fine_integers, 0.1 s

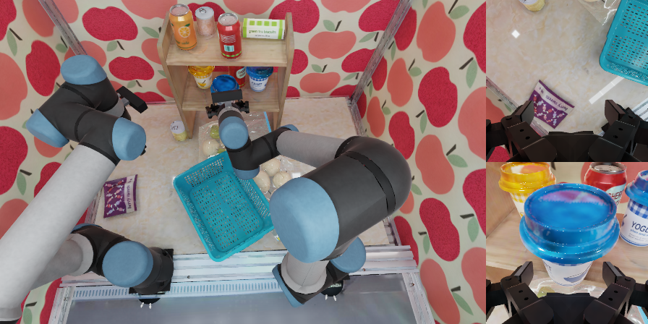R 514 13 253, 83 8 -55, 10 -99 1, 85. L 334 305 300, -2 2 -100, -67 -74 -1, 85. Camera -104 -21 967, 47 -1 -88, -6 -100 -1
51423,1251,25335,-27204,-1482,-14748,8493,33421,30480,29990,-29159,11282,374,8499

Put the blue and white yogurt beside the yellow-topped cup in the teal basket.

53120,1440,25159,-27158,-1467,-14780,8493,33416,30483,29981,-29158,11282,377,8500
